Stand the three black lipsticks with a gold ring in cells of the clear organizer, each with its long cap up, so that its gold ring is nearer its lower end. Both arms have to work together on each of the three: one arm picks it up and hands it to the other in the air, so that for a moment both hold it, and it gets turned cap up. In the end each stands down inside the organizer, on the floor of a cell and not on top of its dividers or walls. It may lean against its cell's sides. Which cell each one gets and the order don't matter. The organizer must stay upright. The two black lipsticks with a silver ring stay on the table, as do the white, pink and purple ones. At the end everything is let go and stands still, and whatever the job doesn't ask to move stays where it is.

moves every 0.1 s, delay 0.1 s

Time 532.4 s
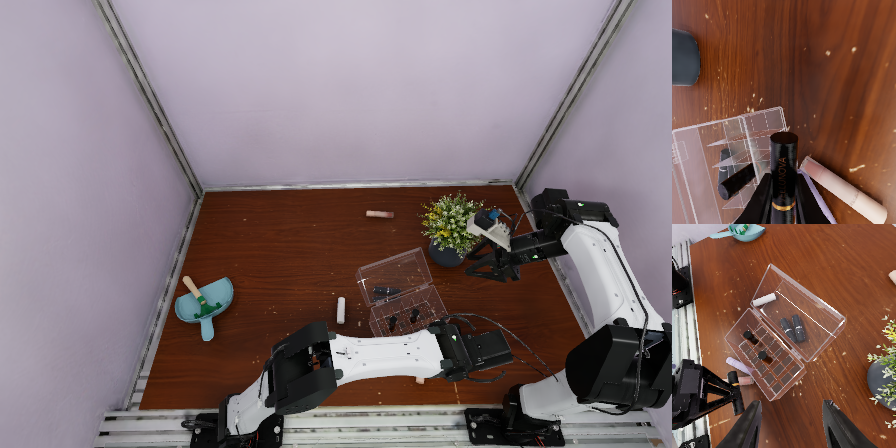C550 R562659348425565513531517593043 L552694320522582553510552415017

R472486498509487510500 L484451523515495478490
R471486498510487510500 L485448529515495477490
R472486498510487510500 L486447531515496477490
R472487499510487510500 L487446532516496476490
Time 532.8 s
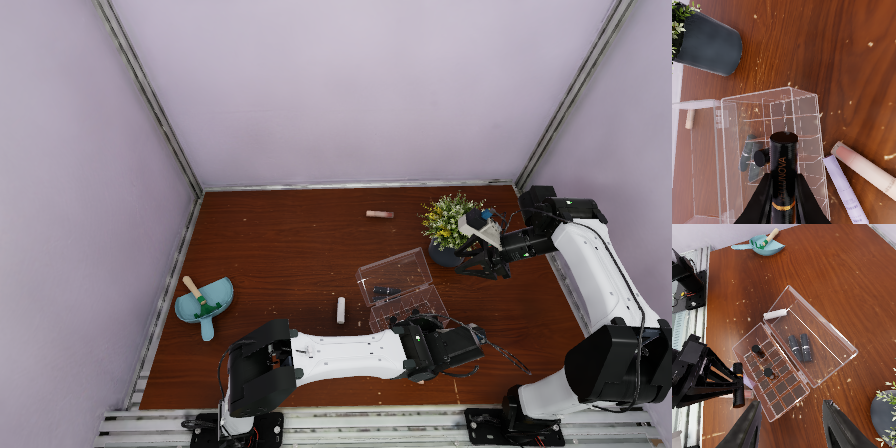C550 R555656348420560508519512597043 L543687325530572562521559422017

R472488499511487511500 L487446533516497476490
R473489499510488510500 L488448531516497477490
R473490498510488510500 L488448531516497478490
R475492498509489510500 L491449527515498479490
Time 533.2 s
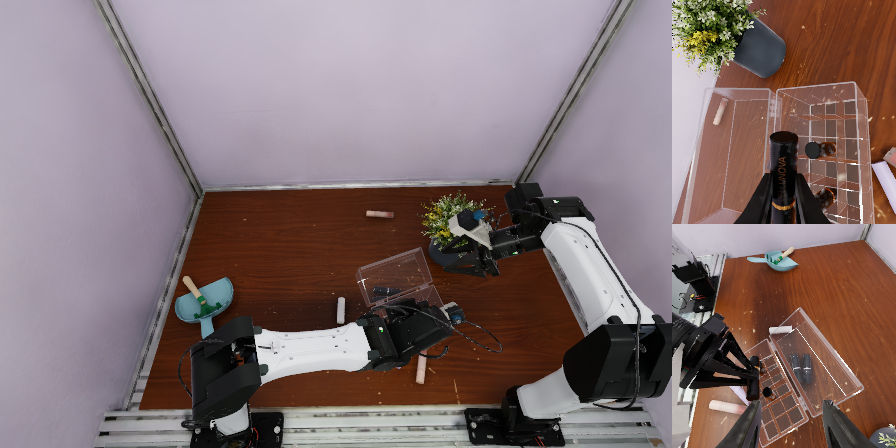C550 R547654348415553504507504600043 L535679336538558572534564431017

R477494498508490509500 L492451523514499481490
R480495498507491508500 L494454520512499482490
R484497498505492507500 L497458514510500484490
R486500497503493506500 L498461510509500486490
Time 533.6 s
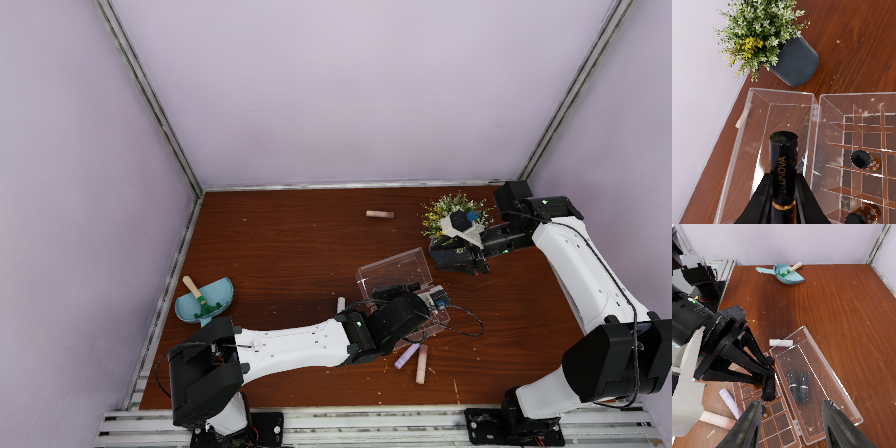C550 R542652348413549501500498600043 L531674342541548578542566437017

R487501497502495506500 L499464507508501487490
R487500496502495505500 L498465505507501488490
R487501496502496505500 L498466505506501488490
R488501495501496505500 L498466504506501488490
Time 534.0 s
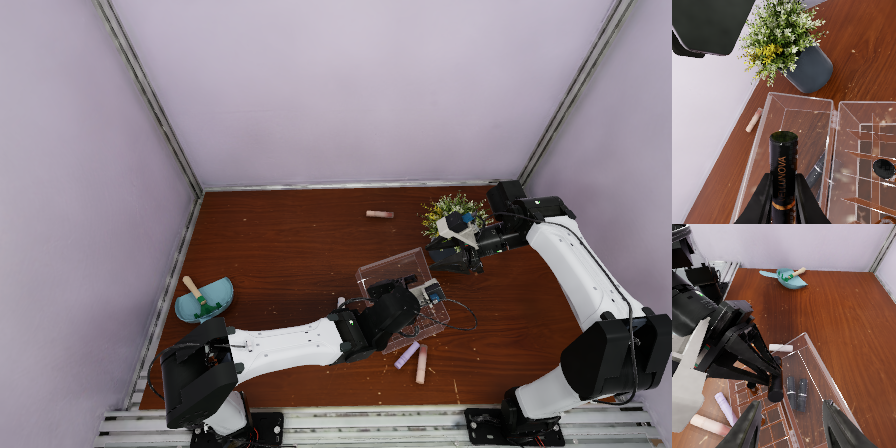C550 R540653349412547499496495600043 L530671345543542580545567441017

R488501495500496504500 L498468504506501488490
R489500495500497504500 L498469503506501489490
R491499495500497504500 L499471502505501490490
R493500495499498504500 L501472500504502491490
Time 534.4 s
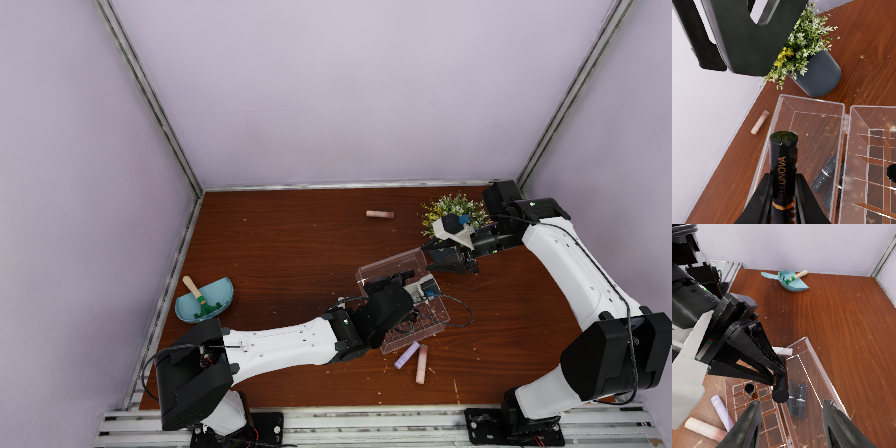C550 R538653349411546498494493600043 L528669347544538581548566443017

R494499494499498504500 L502473499504502492490
R494500493498498504500 L502475499503502492490
R494499493498498503500 L501475499503501492490
R495498494499498503500 L501475499503501492490
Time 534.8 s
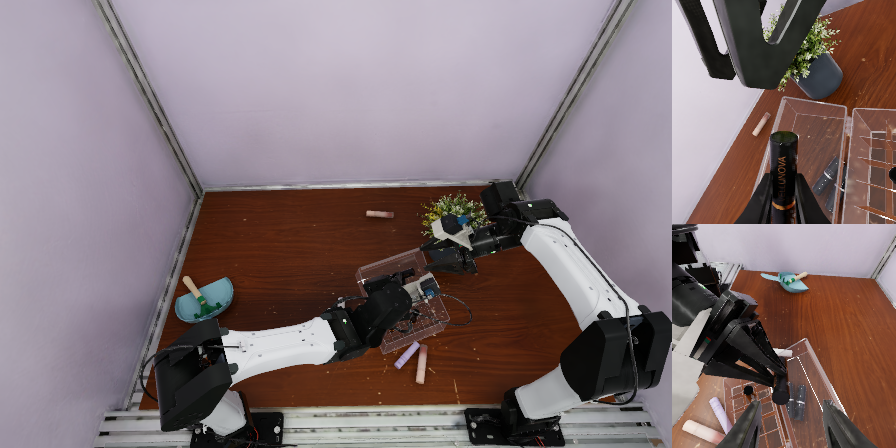C550 R537654349411545497494494600043 L528668347545537581549566443017

R497497496 L501478499503501493490
R499498497 L502485500502501495490
R500498498 L502494500
R500498499
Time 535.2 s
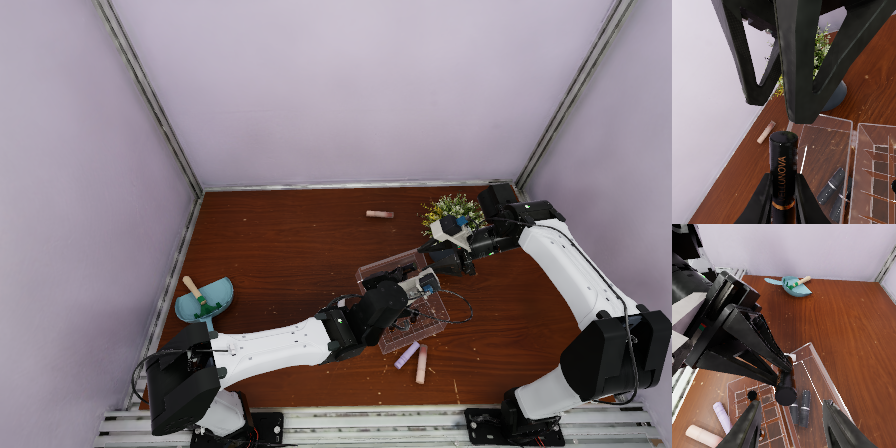C550 R536654348410543496493495600043 L528662347548532582553564444017

R500498499
hold
hold
hold
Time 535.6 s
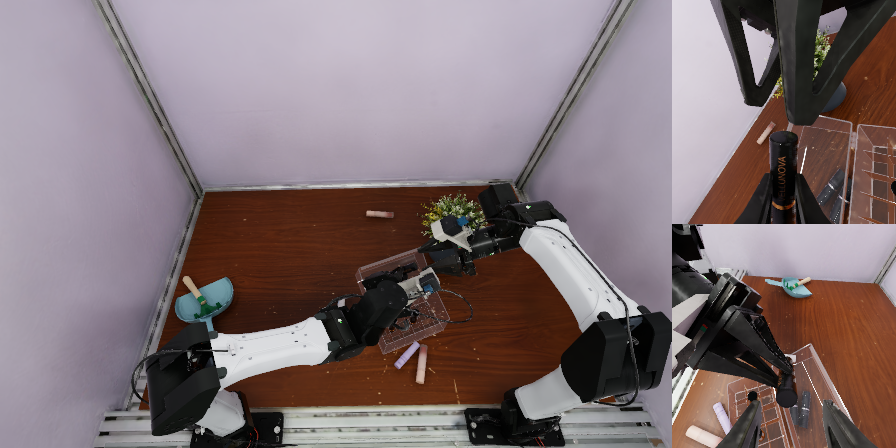C550 R536653347410543496493494600043 L529662346548532582553564444017

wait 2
R497505500
R493510499
R491513499
R491512501
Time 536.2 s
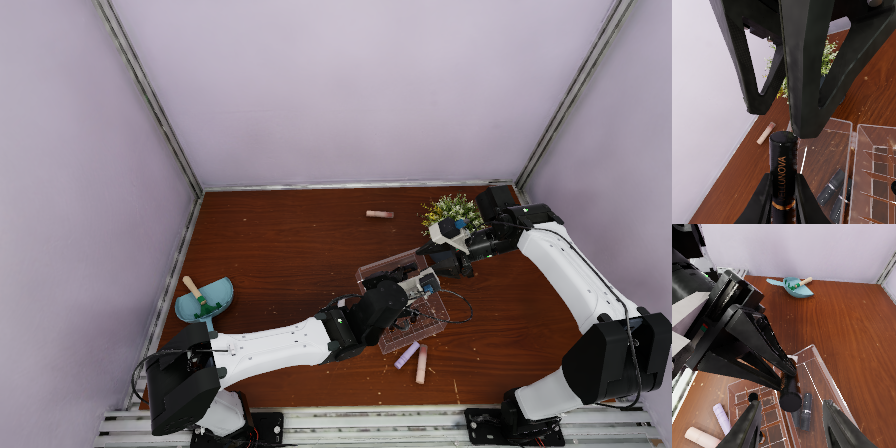C550 R534656346410542494491495599043 L529662346548532582553564444017

R493510503
R494509504
R496508504
R496507505
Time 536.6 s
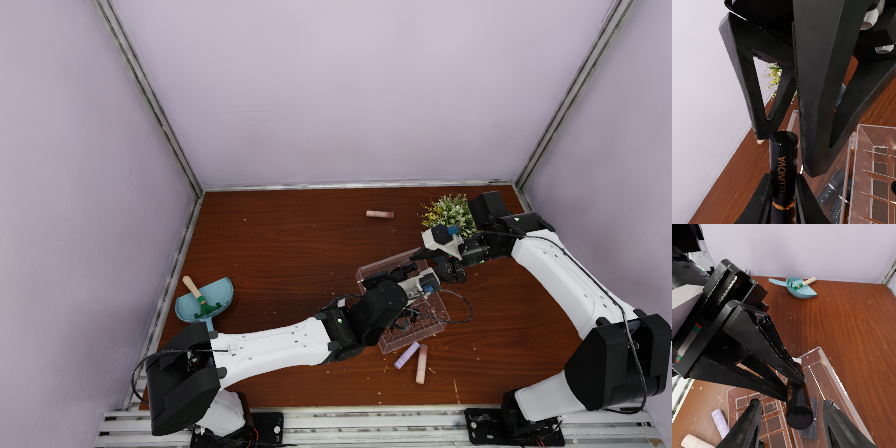C550 R532658345409542494491495599043 L529662346548532582553564444017

R496508505501502498500
R495509504501502498500
R497507504501502497500
R500505505501502497500
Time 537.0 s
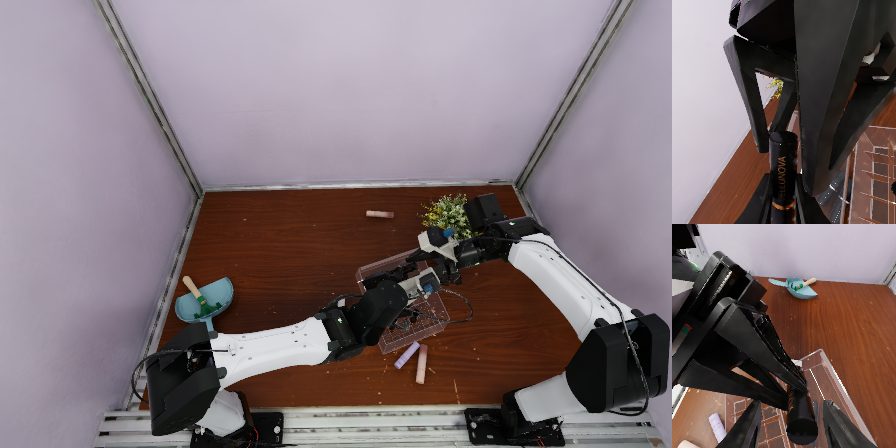C550 R530660345409541494491495599043 L529662347548532582553564444017

R501503505501502498500
R501503504501502498500
R501503504501502498500
R501503504
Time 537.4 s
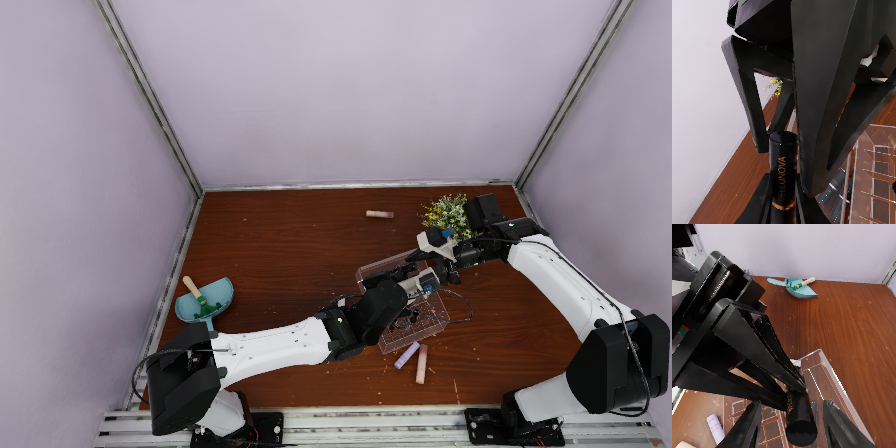C550 R530660346409541495492494599043 L528662347548532582552564444017

R501503503
R501503502
R501502501
hold
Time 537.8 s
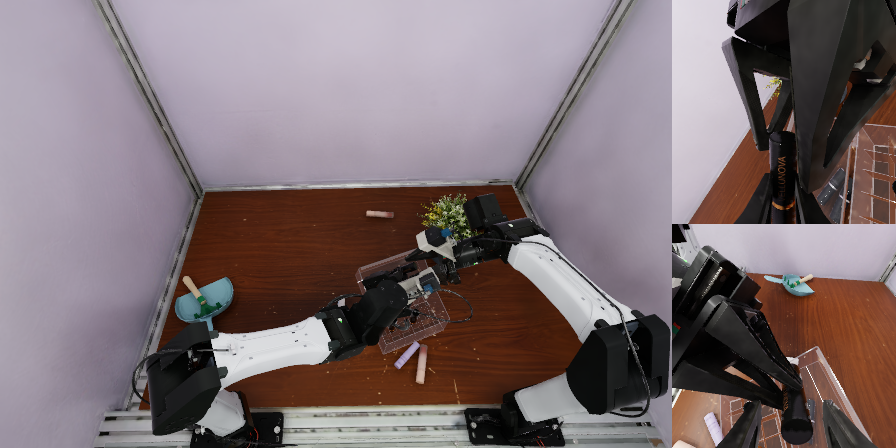C550 R530660346410543496493494600043 L528662347547532582552564444017

hold
hold
hold
R500501501500500500481
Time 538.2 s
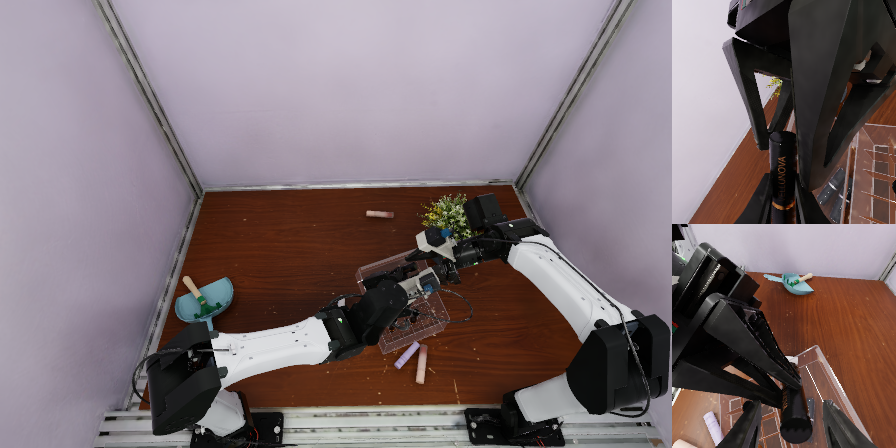C550 R530661346410543496493494600043 L528662347547532582552564444017

R500501502500500500481
R500501502500500500465
R500501502499500500475
R500501501499499500483
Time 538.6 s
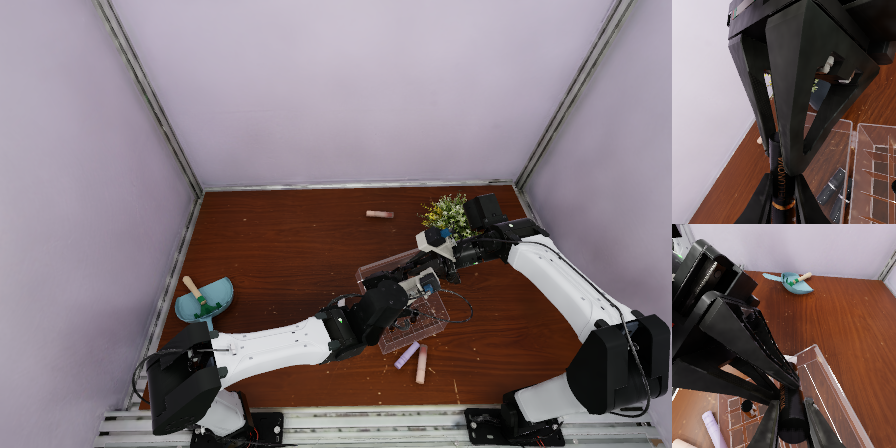C550 R530661347410544497493493600018 L529662347548532582552564444017

R500501501499499500483
R500500501499500500483
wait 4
L500500500500500500521
L500500500500500500521
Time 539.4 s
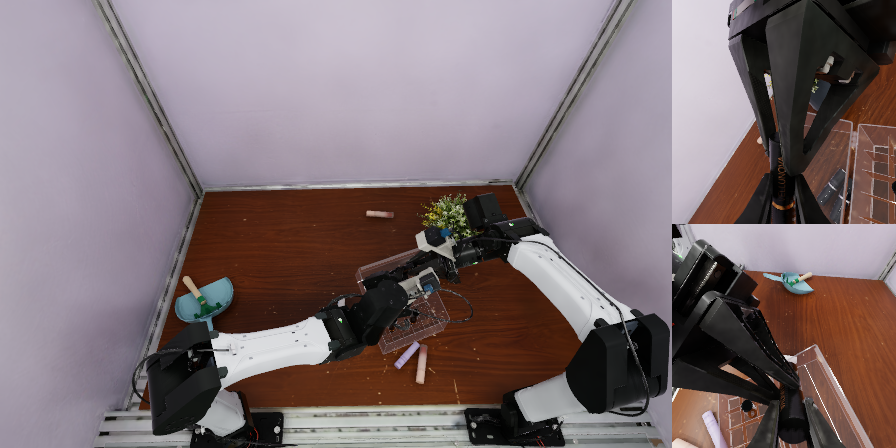C550 R530661347410544497493493600018 L529662347548532582553564444018

L500500500500500500518
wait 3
L495500495
L491500490
R501497500 L484498483
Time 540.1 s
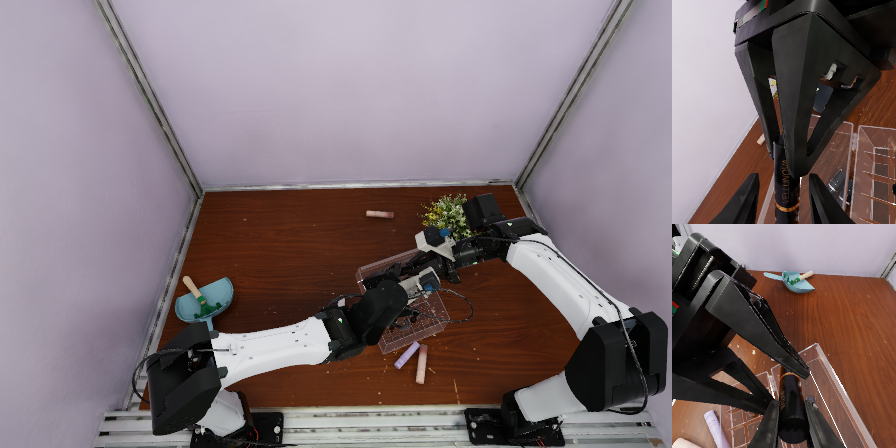C550 R530661347410544496493495600018 L529662347548531582553564444037

R503496500 L477498476
R509496498501500496490 L476501478
R514496495501499491490 L477505485499497502500
R519502493500500484490 L478511488498497503500
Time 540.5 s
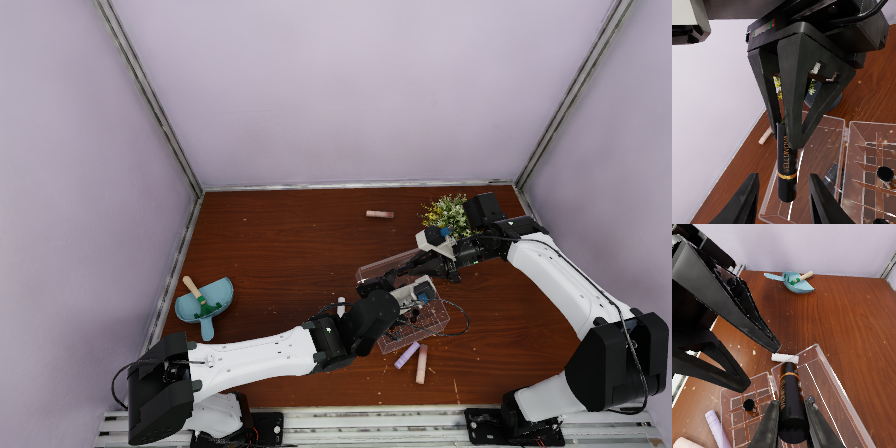C550 R531660347411545496493494600018 L525658340550529581553564444037

R522513490499500479490 L478514488498497504500
R522524487497500475490 L478512485498497503500
R522529487497500473490 L478509484499497502500
R521529487498500472490 L478508484499497502500
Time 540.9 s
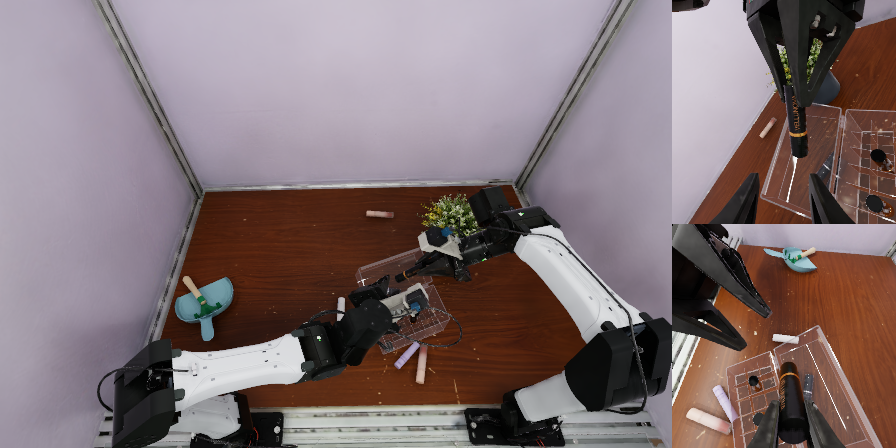C550 R536660345419559498493494600018 L521659336550530581552565444037

R519529488498499471490 L477509485498497502500
R517529488499499471490 L478509485498497502500
R516528489499499471490 L478510485498497502500
R516529490499500471490 L478511485498497503500
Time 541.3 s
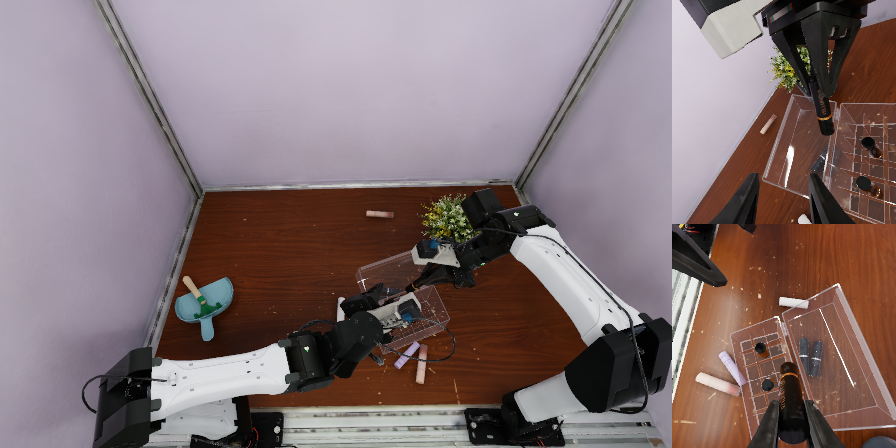C550 R540668343436577497490496599018 L517658331551529581553564444037

R517529492499501471490 L478512485498496503500
R516529494499502472490 L478512486499496503500
R516528496498503474490 L479512488499496503500
R514525496498503477490 L480512492499496503500
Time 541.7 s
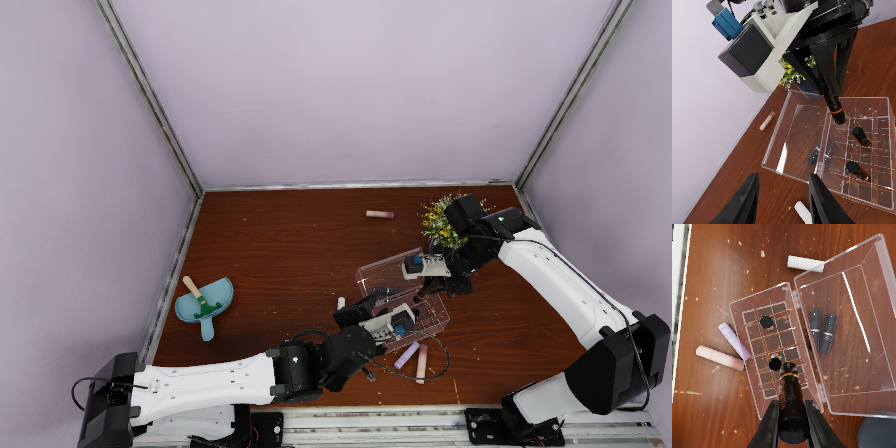C550 R542675341459591498488497599018 L513658325551529581553564444037

R513522497498503483490 L483511495499496503500
R512518497498502488490 L486512497499496503500
R511518496498501491490 L488513497499497504500
R509519495498500492490 L488513497499497504500
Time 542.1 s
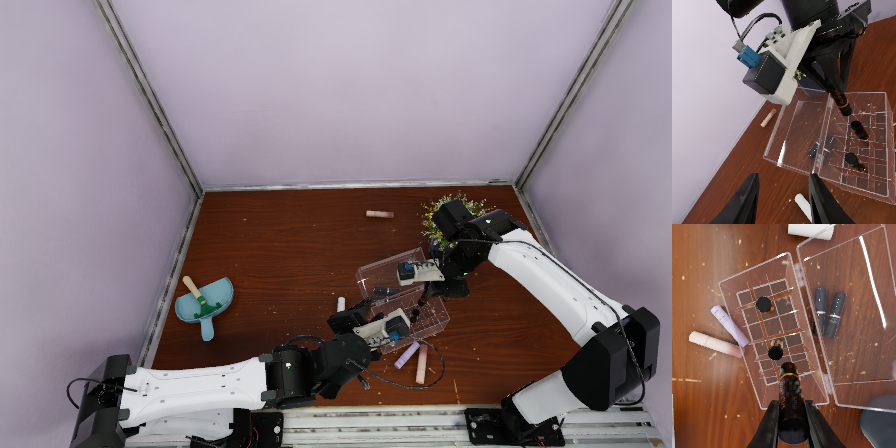C550 R544678341469595499490498600018 L511657324550529581553564444037

R507519495498500493490 L488512497499497503500
R505517496498500494490 L488511498499497503500
R504513496499500495490 L489510499499497503500
R504511497499500496490 L489510499499497503500
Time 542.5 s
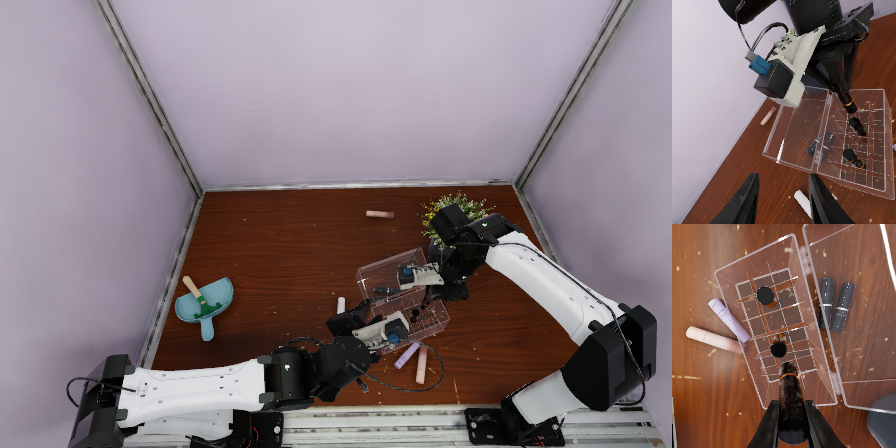C550 R545681340472596498491499600018 L511658323550530581553564444037

R504510496498499496490 L490510499499497502500
R504509496498499496490 L491509500499497502500
R504508496498499496490 L491509500499498502500
R504508496498499496490 L491510500499498502500
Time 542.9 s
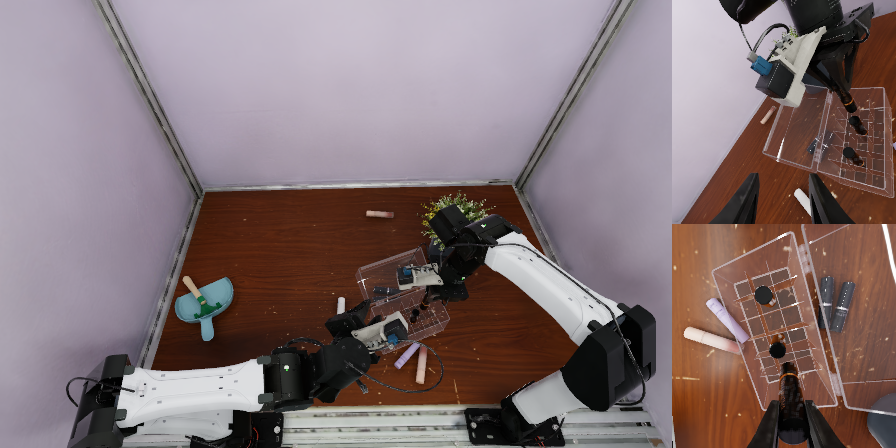C550 R545682340472596498491499600018 L510658323549530582553564444037

R504508496498499497490 L492509500499498502500
R503506497498499497490 L495506500
R502503498 L498503500
hold
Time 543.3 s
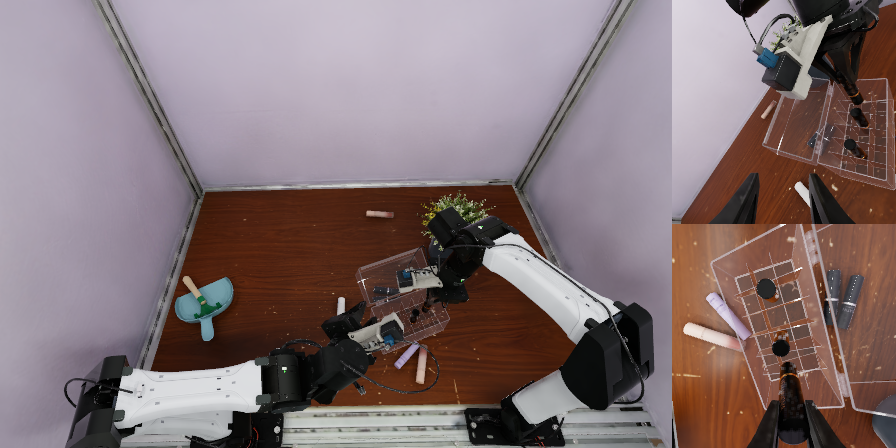C550 R546684340475597497491501600018 L508660323547531582553565445037

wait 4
R500501501
R500504502501500501490
R500507503
R500509504
R499509505
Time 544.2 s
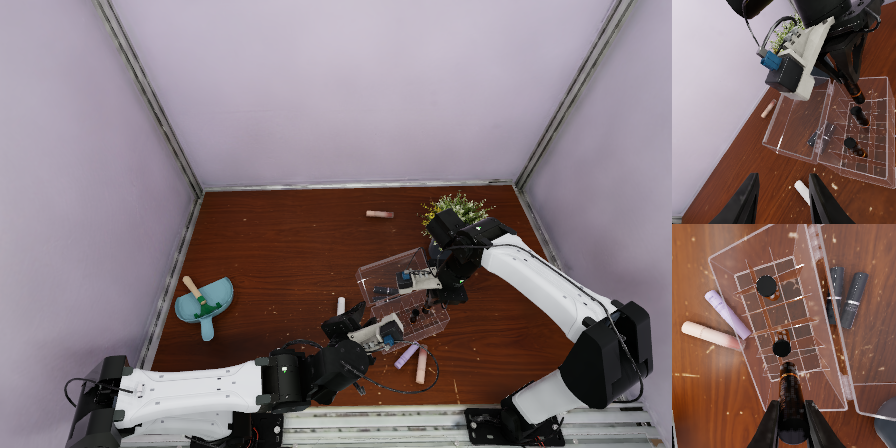C550 R546685339476597496491502600018 L508661323547532582553565445037

R500508505
R500510505
R500510504
R500509504
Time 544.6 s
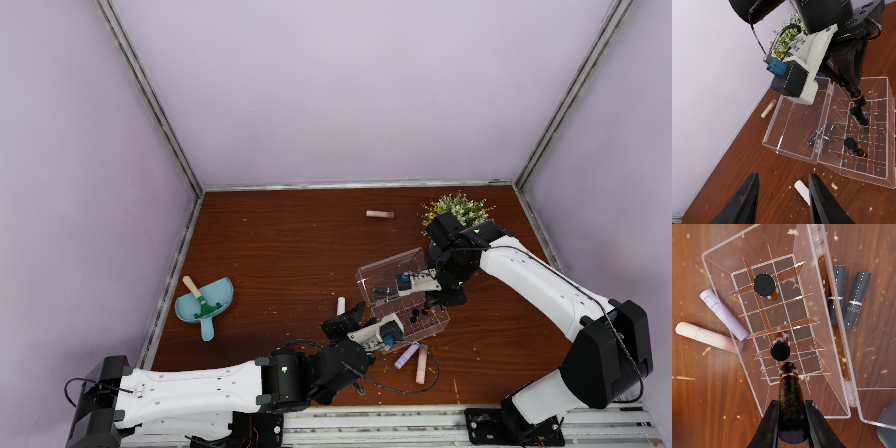C550 R546687340476597497490501600018 L508661323547532582553565445037

R499509505502500501490
R499510506
R499510506503500502490
R499510505
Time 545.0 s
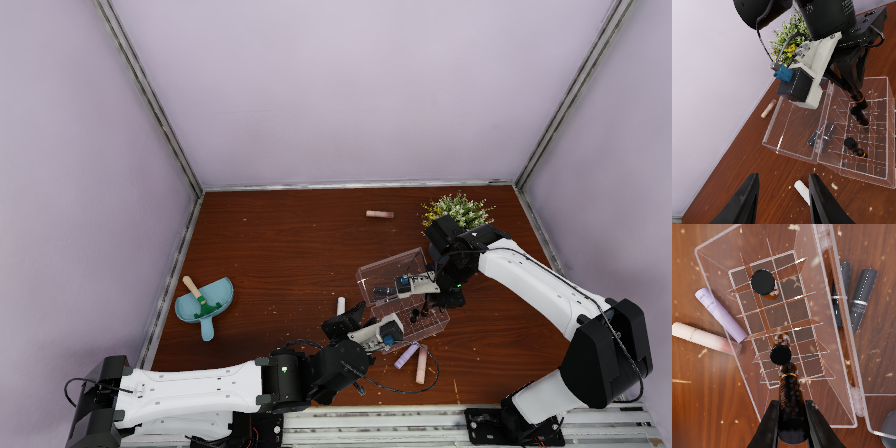C550 R546690339476597497490501600018 L508661323547532582553565445037

R500510505502501501490
R500509505
R500509504
R500510503
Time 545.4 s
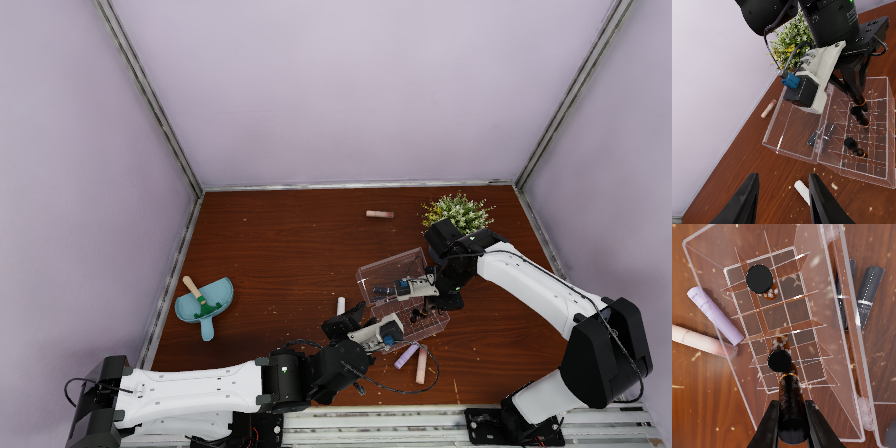C550 R546693340476597497490500599018 L508661323547532582553565445037

R501510503500501501490
R500509503
R500510503
R500511502
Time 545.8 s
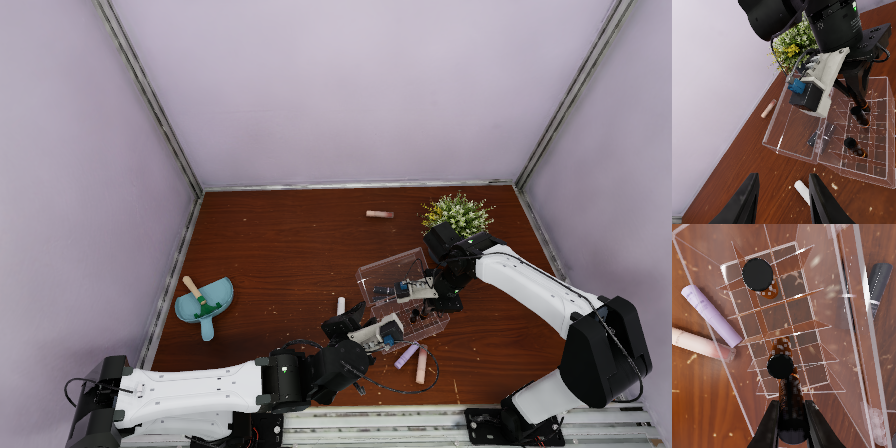C550 R546696339476597497490501599018 L508661323547532582553565445037

R501511502
R500511503500501500490
R500510503
R500510503
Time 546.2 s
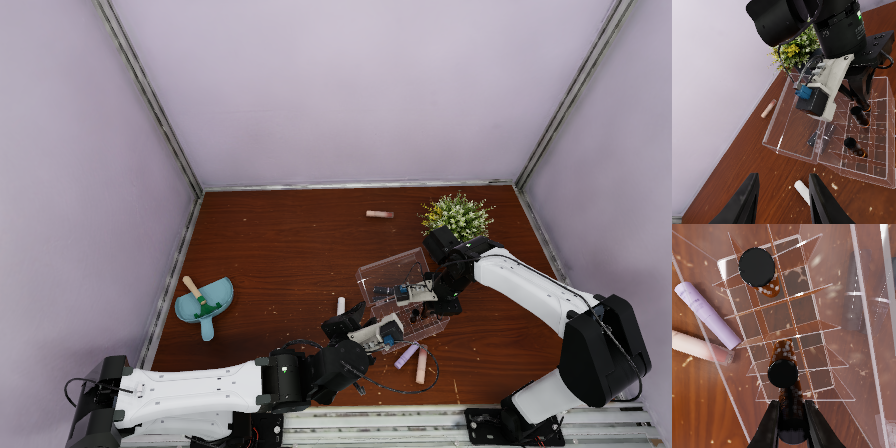C550 R546699339476597496490501599018 L508661323547532582553565445037

R501511502
R501511502
R501508503
R500506503
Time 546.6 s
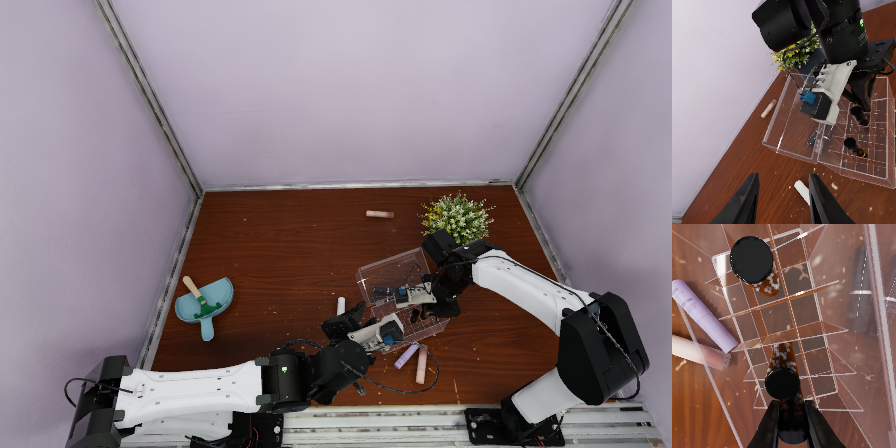C550 R546701339476597496490501599018 L508661323547532582553565445037

R500500500500500500490
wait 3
R500500501501500500514
R500500501501500500508
R500500501500500500506
hold
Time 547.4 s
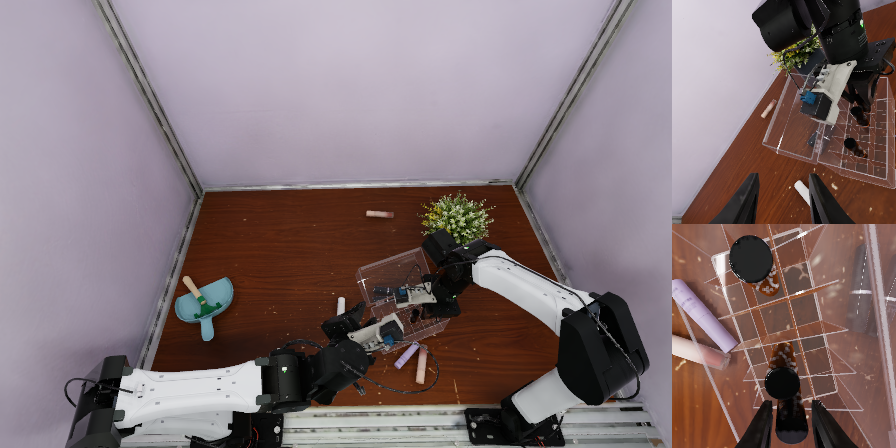C550 R546701339476597497490501599027 L508660323547531582553565445037

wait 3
R499491501
R499483501
R499471501
R500464500
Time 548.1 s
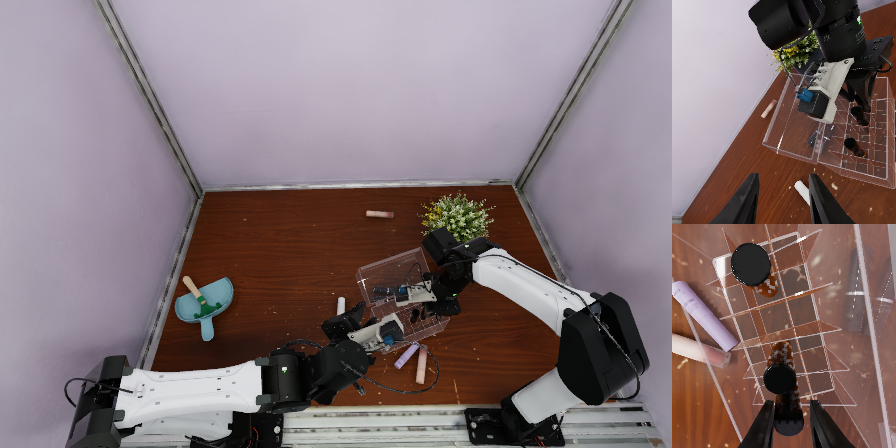C550 R546698340476597497490501599025 L508660323547531582553565445037

R502460496
R503459494
R504464492
R504469491
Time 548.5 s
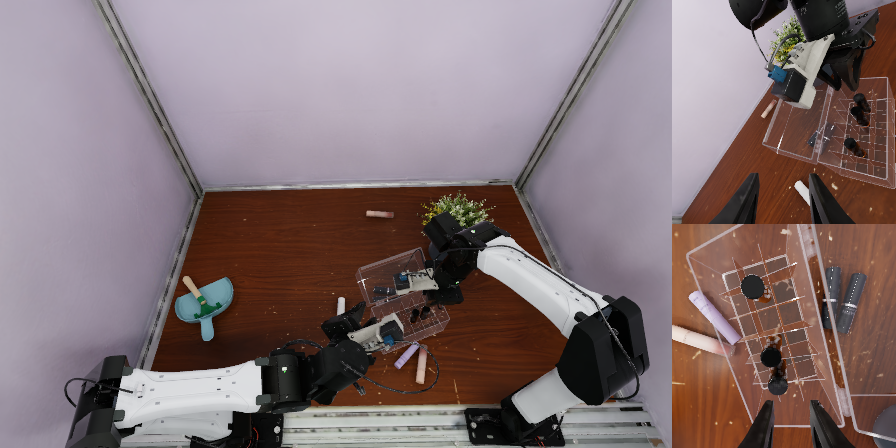C550 R545687342475597498490499599025 L508660323547531582553565445037

R504480491
R504487492
R503492494
R502493496
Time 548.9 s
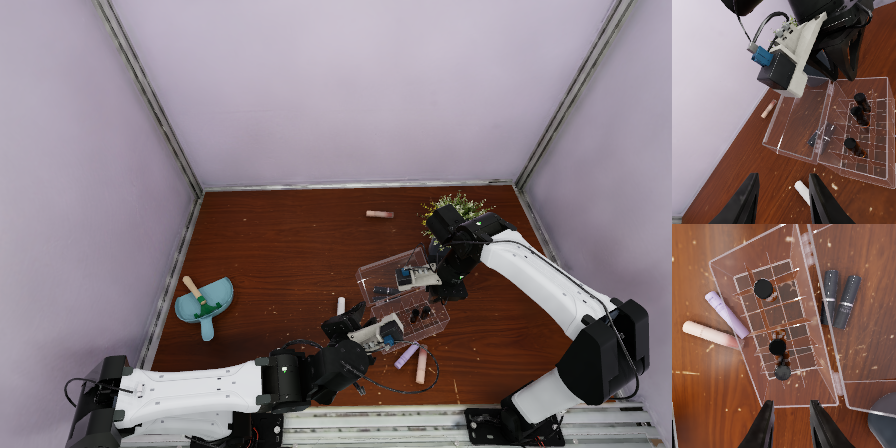C550 R546683340476597496490501599025 L508660323547531582553565445037

R501493497
R501493498
R501493499
R500494499
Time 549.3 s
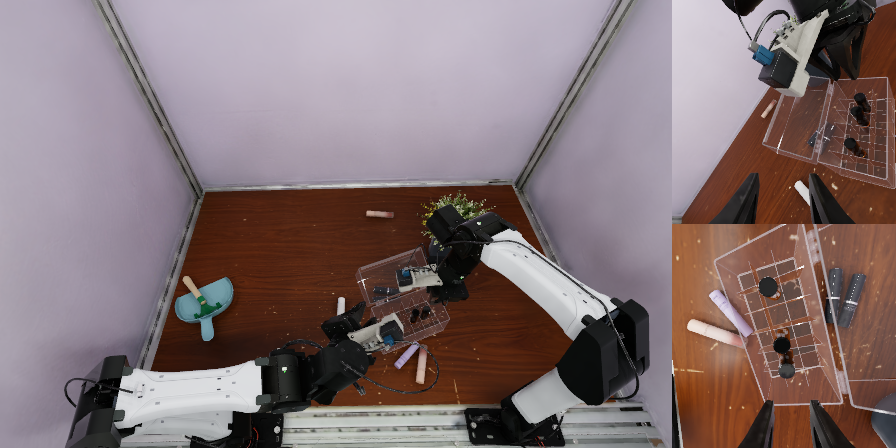C550 R546682340477597495490503599025 L508660323547531582553565445037

R500495500
R500497500
hold
hold
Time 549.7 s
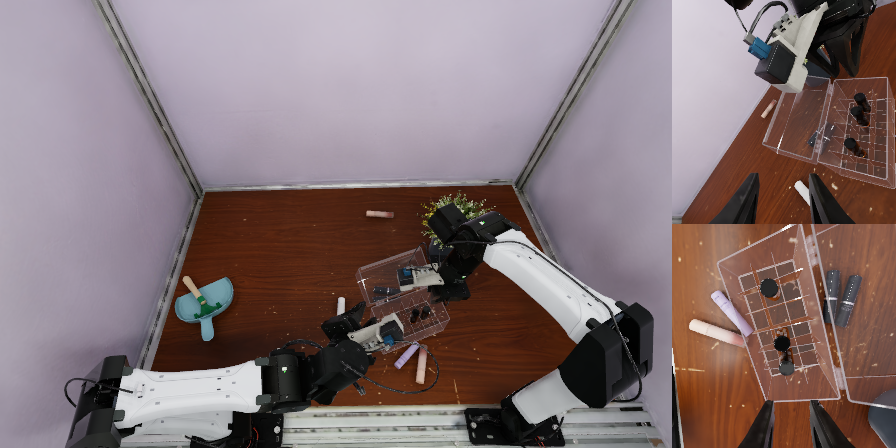C550 R546681339476597496490501599025 L508660323547531582553565445037

hold
hold
hold
hold
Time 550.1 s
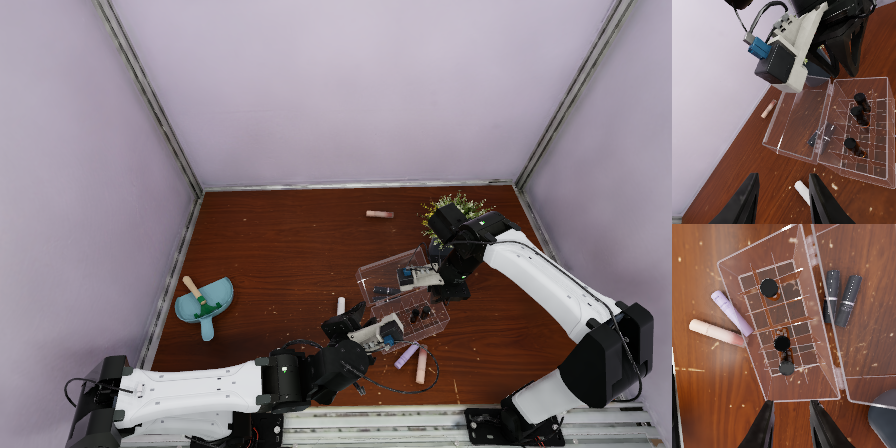C550 R546681339476597496490501599025 L508660323547531582553565445037

hold
hold
hold
hold
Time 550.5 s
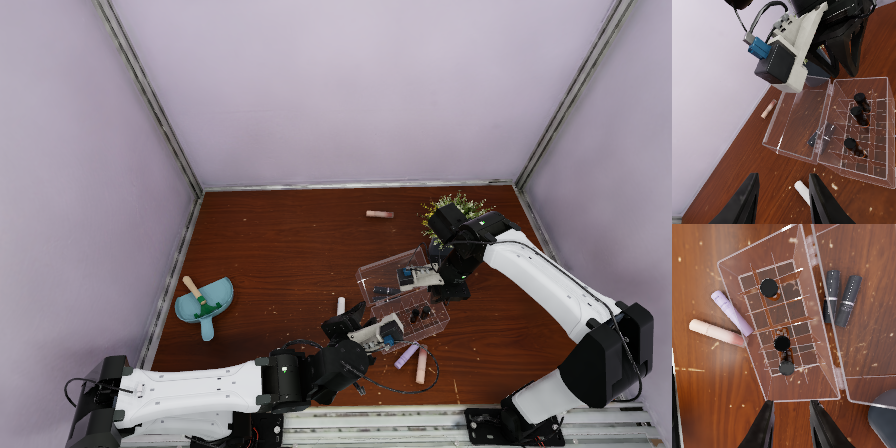C550 R546681339476597496490501599025 L508660323547531582553565445037

hold
hold
hold
hold
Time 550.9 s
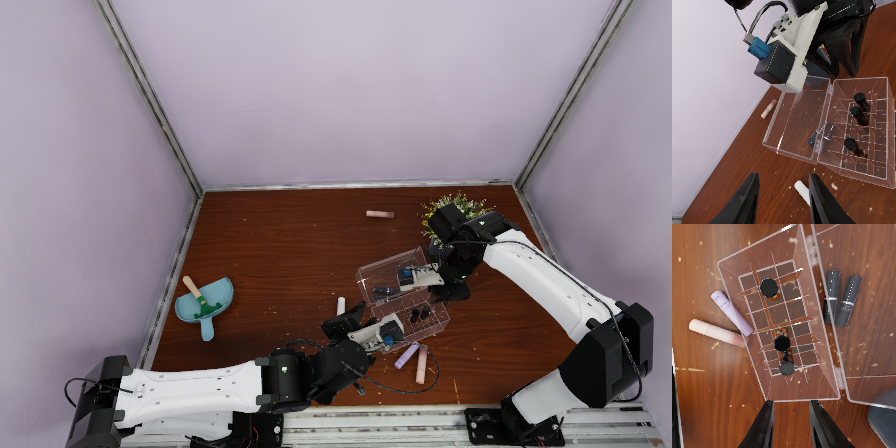C550 R546681339476597496490501599025 L508660323547532582553565445037

done
